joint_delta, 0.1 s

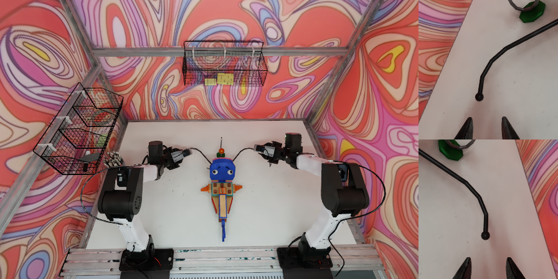R joints 1 105 59 4 -32 -73, 459 -205 89, 61 55 -58, 77 -23 59, 35. L joints -3 104 49 20 29 63, 447 198 80, 68 -53 -51, -72 -36 -59, 29. Camera -116 69 891, 63 -1 -78, -1 -100 0

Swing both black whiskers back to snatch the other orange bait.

R504498506493489504499 L499496506503489497501
